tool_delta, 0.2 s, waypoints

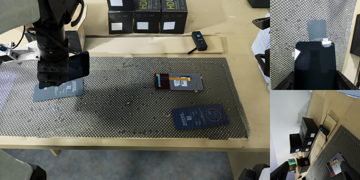R 314 362 443, -20 43 88, 31 88 -36, 93. L -213 420 394, -25 94 22, -9 -25 96, 73. Camera 559, -1 79 62, 100 1 0

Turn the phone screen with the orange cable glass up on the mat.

R497499502501498499501 L529483518517538511493
